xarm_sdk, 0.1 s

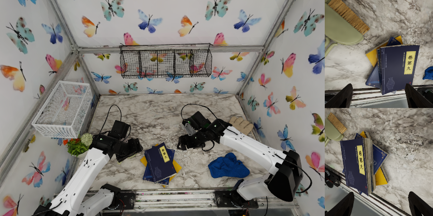R 217 -57 165, 11 42 -90, 28 -88 -38, 80. L 191 201 166, 26 -31 -92, 28 -88 38, 79. Camera -122 64 878, 64 -1 -77, -2 -100 0
right.set_servo_cartesian([216.7, -57.3, 165.4, -157.0, -12.5, 12.3])
right.set_gripper_position(727)
left.set_servo_cartesian([191.0, 201.2, 165.8, 157.7, -8.2, 21.0])
left.set_gripper_position(717)

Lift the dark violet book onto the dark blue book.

finish()
